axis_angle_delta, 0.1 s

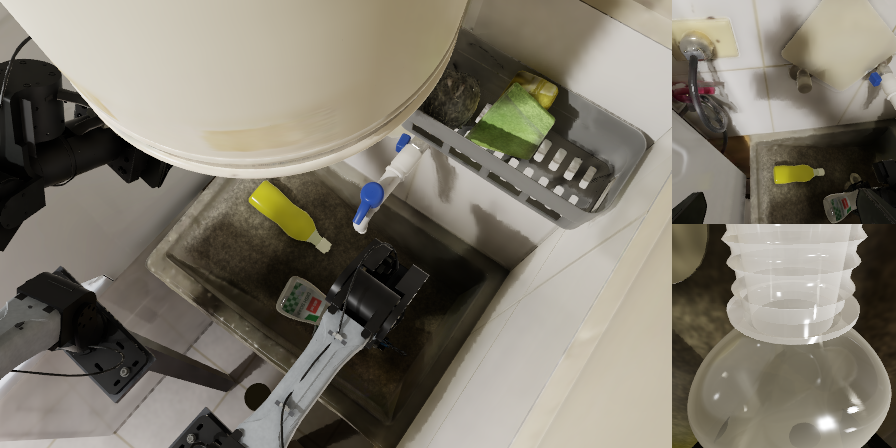R 295 -43 -99, -2 53 -85, -96 -24 -13, 64. L 274 195 483, 83 -2 -55, -2 -100 -1, 92. Camera 143 -201 1124, 24 21 -95, 66 -75 0

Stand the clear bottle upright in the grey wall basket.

right position: -0.1 -0.3 2.1; gripper: 5.9
left position: 0.0 0.0 0.0; gripper: 9.2
